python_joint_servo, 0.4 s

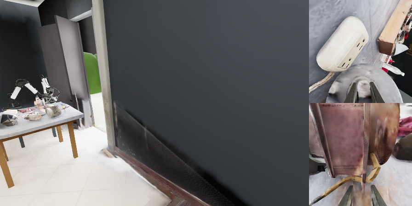R joints 74 123 66 -34 66 93, 243 58 26, 88 -26 -41, -30 -95 -4, 27. L joints 2 85 34 7 31 -75, 356 153 77, 62 -50 -60, 58 -21 78, 20. Camera 3022 -439 709, -62 73 -28, 76 65 0
right.servo_j([1.288, 2.151, 1.148, -0.586, 1.151, 1.632])
right.gripper.move(0.027)
left.servo_j([0.032, 1.486, 0.591, 0.118, 0.544, -1.302])
left.gripper.move(0.020)

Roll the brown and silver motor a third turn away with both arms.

right.servo_j([1.252, 2.156, 1.112, -0.471, 1.165, 1.534])
right.gripper.move(0.022)
left.servo_j([0.031, 1.511, 0.602, 0.124, 0.542, -1.303])
left.gripper.move(0.010)
